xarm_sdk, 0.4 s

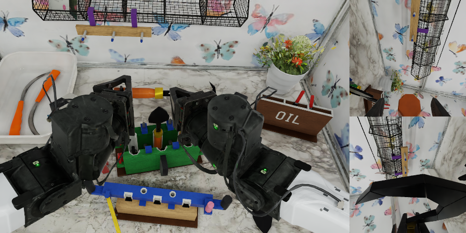R 348 -40 301, 88 43 -19, -21 0 -98, 12. L 349 58 300, 95 -24 -21, 23 2 97, 59. Camera 1 -4 698, 59 -7 -80, -3 -100 6
right.set_servo_cartesian([348.3, -40.5, 301.0, -101.0, 5.1, -65.2])
right.set_gripper_position(106)
left.set_servo_cartesian([349.3, 58.4, 299.8, 102.4, 4.0, 76.4])
left.set_gripper_position(524)

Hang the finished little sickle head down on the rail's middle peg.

right.set_servo_cartesian([348.3, -40.5, 301.0, -100.9, 5.2, -65.1])
right.set_gripper_position(0)
left.set_servo_cartesian([349.2, 58.5, 301.4, 102.2, 3.3, 76.4])
left.set_gripper_position(530)
